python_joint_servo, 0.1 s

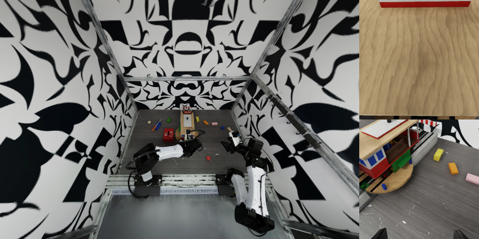R joints -22 33 41 -48 -46 -31, 214 -260 241, 75 47 -46, 53 -85 0, 60. L joints -63 98 61 -17 -47 -46, 287 8 133, 82 -2 -57, -3 -100 -1, 0. Camera -116 79 904, 62 -1 -78, -1 -100 1
right.servo_j([-0.377, 0.584, 0.708, -0.840, -0.808, -0.549])
right.gripper.move(0.060)
left.servo_j([-1.098, 1.709, 1.060, -0.302, -0.823, -0.796])
left.gripper.move(0.000)

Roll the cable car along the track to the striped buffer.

right.gripper.move(0.061)
left.servo_j([-0.989, 1.783, 1.126, -0.180, -0.728, -0.652])
